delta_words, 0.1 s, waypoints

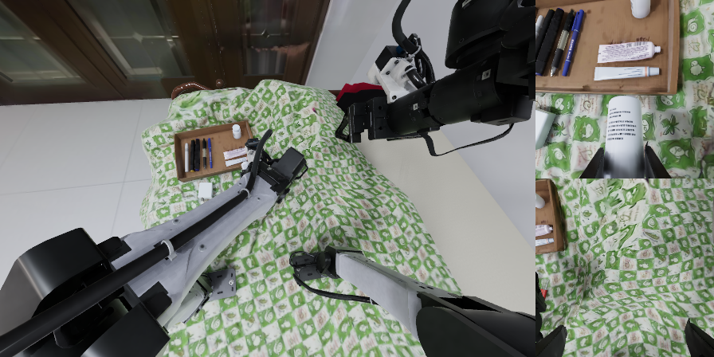R 218 243 226, -8 89 45, 99 1 16, 92. L -28 456 217, -35 74 58, 92 17 35, 29. Camera 568, 6 91 40, 100 -7 0

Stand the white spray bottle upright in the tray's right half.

R right 0 tipaway 0 open 1 L left 13 up 9 away 31 tipnear 3 ccw 12 tipright 6 close 10
